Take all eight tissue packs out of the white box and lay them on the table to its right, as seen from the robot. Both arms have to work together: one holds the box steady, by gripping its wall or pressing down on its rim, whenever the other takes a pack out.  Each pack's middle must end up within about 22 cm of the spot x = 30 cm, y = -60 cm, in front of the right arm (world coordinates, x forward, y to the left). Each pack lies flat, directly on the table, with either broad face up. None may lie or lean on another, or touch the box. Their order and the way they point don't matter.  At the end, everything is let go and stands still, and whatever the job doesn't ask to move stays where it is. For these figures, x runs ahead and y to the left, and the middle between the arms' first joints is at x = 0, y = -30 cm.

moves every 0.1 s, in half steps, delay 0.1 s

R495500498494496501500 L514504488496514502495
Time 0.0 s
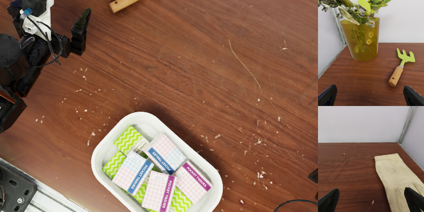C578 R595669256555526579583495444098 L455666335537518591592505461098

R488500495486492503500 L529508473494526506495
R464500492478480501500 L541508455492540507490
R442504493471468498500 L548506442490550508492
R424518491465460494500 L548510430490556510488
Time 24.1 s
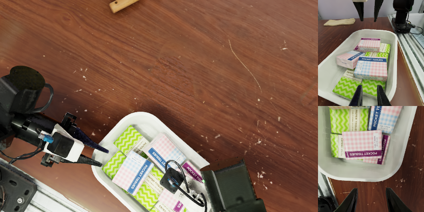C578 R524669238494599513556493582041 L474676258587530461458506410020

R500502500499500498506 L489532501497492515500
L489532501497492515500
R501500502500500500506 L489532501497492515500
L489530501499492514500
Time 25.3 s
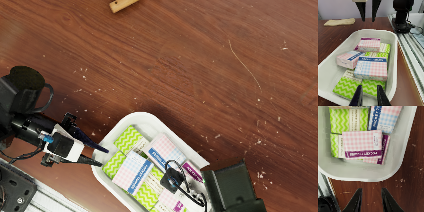C578 R524669238494599513556493582027 L474676258587530461458506410020

R500500500500500500506 L489530501497492515500
L489530501497492515500
R500500500500500500506 L489532501497492515500
L489532501497492515500
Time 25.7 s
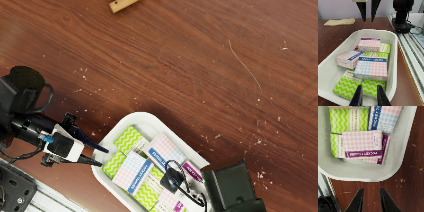C578 R524669238494599513556493582023 L474676258587530461458506410020

R500500500500500500506 L489530501497492515500
L489528501499492514500
R500500500500500500506 L489530501499492514500
L489530501497492515500
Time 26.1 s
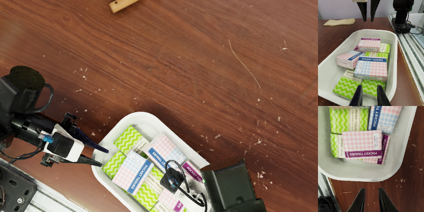C578 R524669238494599513556493582018 L474676258587530461458506410020

R500500500500500500506 L489532501498492517500
L489530501497492515500
R500500500500500500506 L489532501497492515500
L489532501498492517500
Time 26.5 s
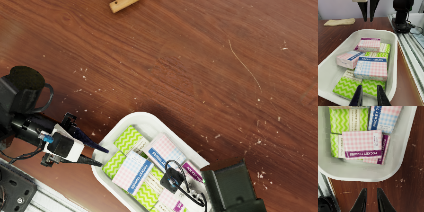C578 R524669238494599513556493582014 L474676258587530461458506410020

R500500500500500500506 L489530501497492515500
L489530501497492515500
R500500500500500500506 L489532501498492517500
L489532501497492515500
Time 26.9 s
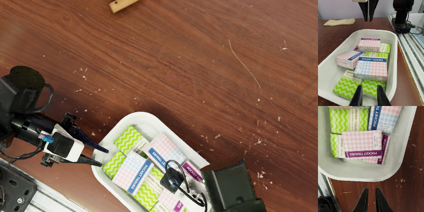C578 R524669238494599513556493582010 L474676258587530461458506410020

R500500500500500500506 L489532501497492515500
L489532501497492515500
R498500501500500500506 L489530501499492514500
L489528501499492514500
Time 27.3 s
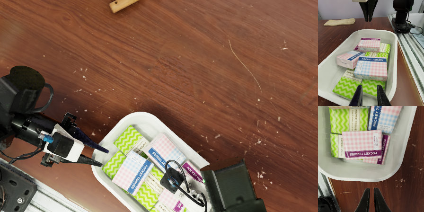C578 R524669238494599513556493582005 L474676258587530461458506410020

R500500500500500500506 L489530501499492514500
L489532501497492515500
R500500500500500500506 L489532501498492517500
L489530501497492515500
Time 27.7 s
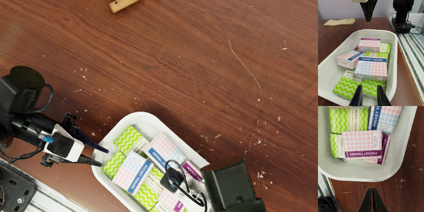C578 R524669238494599513556493582001 L474676258587530461458506410020

R500500500500500500506 L489530501499492514500
L489532501498492517500
R496488502500502500514 L489532501497492515500
R493476504498502501508 L489532501497492515500
R471484514496502502540 L489532501497492515500
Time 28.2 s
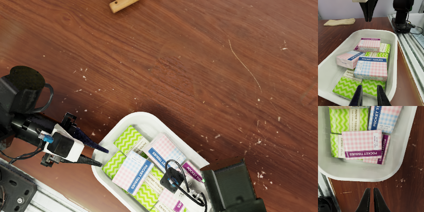C578 R524669239494599512557493582008 L474676258587530461458506410020

R456498520494500501540 L489530501499492514500
R447514515491498500531 L489530501499492514500
R452516513492498502509 L489530501499492514500
R467506511 L489530501497492515500
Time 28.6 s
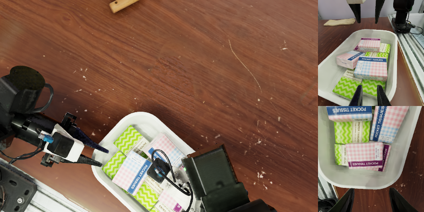C578 R519669241494599509556496583053 L474676258587530461458506410020

R471500514499500503534 L489530501497492515500
R470500512499498503533 L489530501497492515500
R467502511499498503518 L489530501497492515500
R472504506499498503500 L489530501497492515500
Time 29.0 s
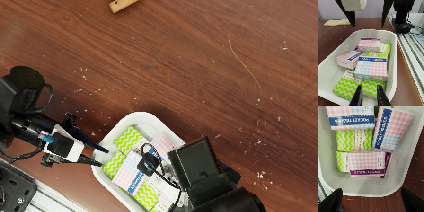C578 R515671243494600507556497583087 L474676258587530461458506410020

R474504507499498503500 L489532501497492515500
R475502509499496503500 L489530501497492515500
R474502510 L489530501497492515500
R476500506 L489530501499492514500
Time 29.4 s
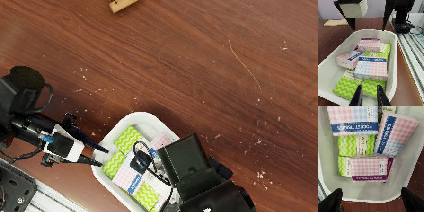C578 R512672244495600506555498583088 L474676258587530461458506410020

R481498503 L489530501497492515500
R488496502 L489530501497492515500
R490496503 L489530501497492515500
R489496501 L489530501497492515500
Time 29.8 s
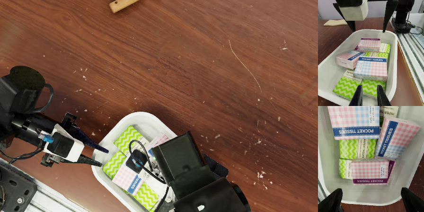C578 R511672244495600506555498584088 L474676258587530461458506410020

R489496501 L489530501497492515500
R489498501 L489532501497492515500
R492498502 L489532501497492515500
R496500500 L489530501497492515500
L489528501499492514500
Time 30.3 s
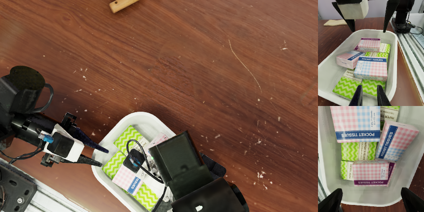C578 R510672245493600506554498584088 L474676258587530461458506410020

L489530501499492514500
L489530501497492515500
L489532501497492515500
L489530501497492515500
R497518504499500503500 L489530501497492515500
R493534508500500504500 L489530501499492514500
R496548505 L489530501497492515500
R502552499 L489532501497492515500
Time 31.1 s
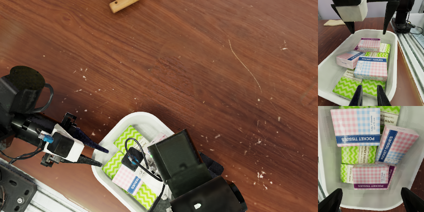C578 R509674246492599507554499584088 L474676258587530461458506410020

R505538497 L489532501497492515500
R504532498 L489530501497492515500
R504528498 L489528501499492514500
R507530496 L489530501499492514500
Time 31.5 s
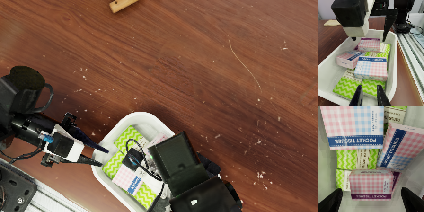C578 R508679246491599507554499584088 L474676258587530461458506410020

R508530493 L489532501497492515500
R508528493496500497500 L489532501497492515500
R508528493 L489530501497492515500
R509526491 L489528501499492514500
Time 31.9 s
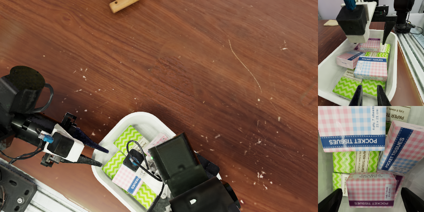C578 R508682246491599507554499584088 L474676258587530461458506410020

R511524487495500496500 L489530501499492514500
R509520488495500496500 L489530501497492515500
R509516491 L489532501498492517500
R509514491 L489532501497492515500
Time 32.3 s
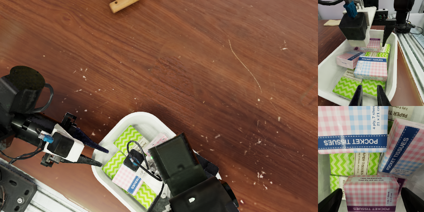C578 R509684246491599506554499584088 L474676258587530461458506410020

R509512491 L489532501497492515500
R509510491 L489532501497492515500
R509510491 L489530501499492514500
R508506493496500497494 L489530501499492514500
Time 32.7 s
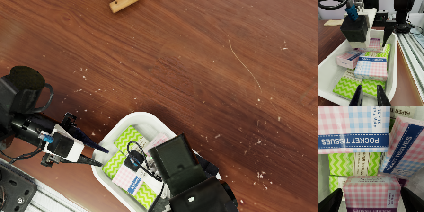C578 R509684245491599506554500584088 L474676258587530461458506410020

R505504497499500498494 L489530501499492514500
R504502500499500498488 L489530501497492515500
R504500500500500500488 L489530501497492515500
R503500501500500500488 L489530501497492515500
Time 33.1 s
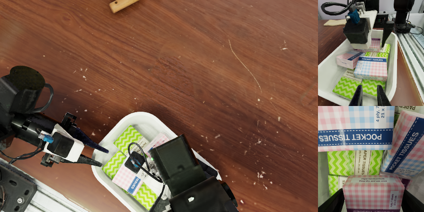C578 R509685245492600505554500584076 L474676258587530461458506410020

R503500501500500500488 L489530501497492515500
R502498499500500500488 L489530501497492515500
R502498499500500500488 L489532501497492515500
R500500500500500500488 L489532501497492515500
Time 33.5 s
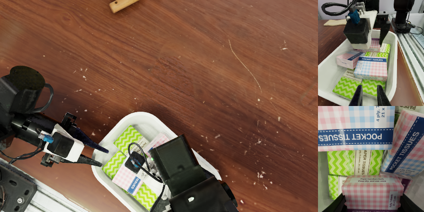C578 R509685244492600505554500584062 L474676258587530461458506410020

R500498500500500500488 L489530501497492515500
R500498500500500500494 L489528501499492514500
R500500500500500500494 L489530501499492514500
R500498500500500500494 L489532501497492515500
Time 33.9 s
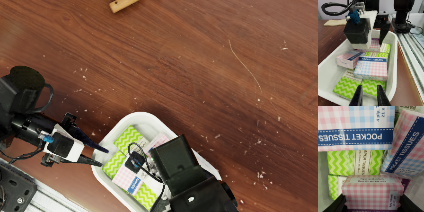C578 R509685244492600505554500584061 L474676258587530461458506410020

R500500500500500500504 L489532501497492515500
L489530501497492515500
L489528501499492514500
L489530501499492514500
L489530501497492515500
L489532501498492517500
L489532501497492515500
L489532501497492515500
L489532501497492515500
L489530501499492514500
L489530501499492514500
L489530501499492514500
R505484493496500497500 L489530501497492515500
R507470484494500497500 L489530501497492515500
R522440481 L489530501497492515500
R533412482 L489530501497492515500
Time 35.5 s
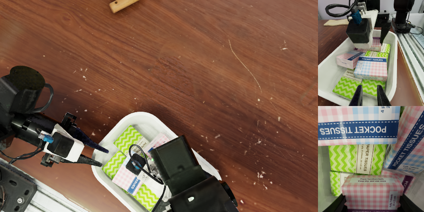C578 R510685243494600501554502584061 L474676258587530461458506410020

R553414480505500504500 L489530501497492515500
R570432473507500505500 L489530501497492515500
R575460466 L489530501497492515500
R576480456 L489532501497492515500
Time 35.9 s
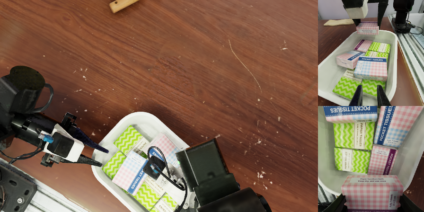C578 R519673241493600505557500582061 L474676258587530461458506410020

R573486455496494502500 L489532501497492515500
R573484455500494504500 L489530501497492515500
R573484455501494506500 L489528501499492514500
R573486458501492506500 L489530501499492514500
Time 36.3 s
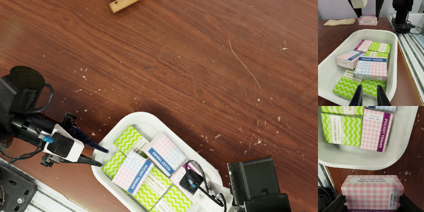C578 R533671234494600504558500581061 L474676258587530461458506410020

R569490460501492506500 L489530501497492515500
R569498460500490504500 L489532501498492517500
R567502461503490505500 L489532501497492515500
R568504462503490505500 L489532501497492515500
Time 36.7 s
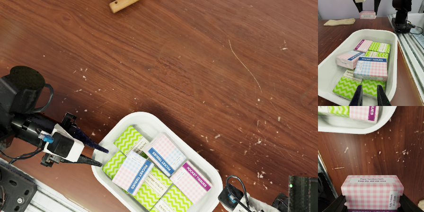C578 R548671229493600505561500580061 L474676258587530461458506410020

R568506465505490504500 L489532501497492515500
R567510468505490504500 L489530501499492514500
R568514470506490503500 L489530501499492514500
R542508481506490503500 L489530501499492514500
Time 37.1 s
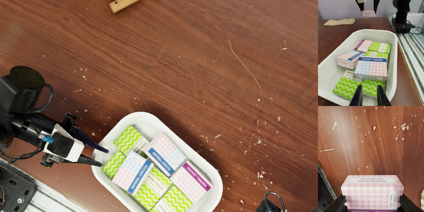C578 R561672222493600505563501578061 L474676258587530461458506410020

R544512485508490502500 L489530501497492515500
R550516486507490501500 L489530501497492515500
R568524479505496502500 L489530501497492515500
R550520486505494502500 L489530501497492515500
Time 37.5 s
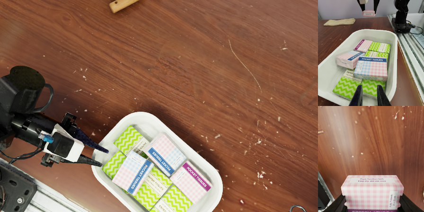C578 R571675218493600506563500577061 L474676258587530461458506410020

R551522488505494502500 L489530501497492515500
R556524485504494500500 L489530501497492515500
R570528478504500500500 L489530501497492515500
R554522486 L489530501497492515500
